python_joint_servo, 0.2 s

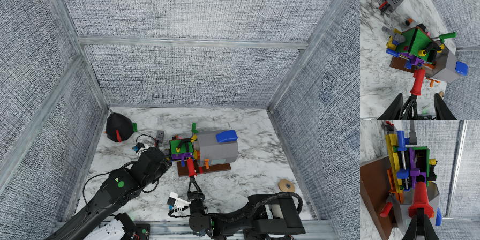R joints 89 106 36 58 83 -77, 174 21 145, 99 11 -2, 2 -1 100, 10. L joints -44 53 60 -50 -10 -79, 213 133 257, 64 -39 -67, 36 -62 70, 42. Camera -92 98 900, 63 -3 -78, -1 -100 3
right.servo_j([1.552, 1.857, 0.634, 1.021, 1.444, -1.352])
right.gripper.move(0.010)
left.servo_j([-0.772, 0.918, 1.040, -0.867, -0.177, -1.383])
left.gripper.move(0.042)

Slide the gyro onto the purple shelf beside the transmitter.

right.servo_j([1.521, 1.904, 0.636, 1.144, 1.405, -1.445])
right.gripper.move(0.000)
left.gripper.move(0.043)
